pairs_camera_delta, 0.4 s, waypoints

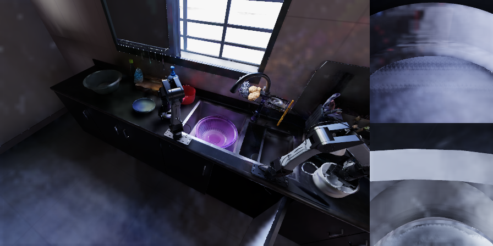R 826 312 835, 16 56 82, 67 55 -50, 78. L -137 -45 1222, 1 70 71, 100 -4 2, 92. Camera 1068, -1 -69 -73

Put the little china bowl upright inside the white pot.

R: position x=-4 y=+2 z=+4 rotation rx=+0.0 ry=-0.7 rz=-0.1 grip=-7 | L: position x=-1 y=-5 z=+2 rotation rx=+1.6 ry=-0.7 rz=+0.6 grip=+1
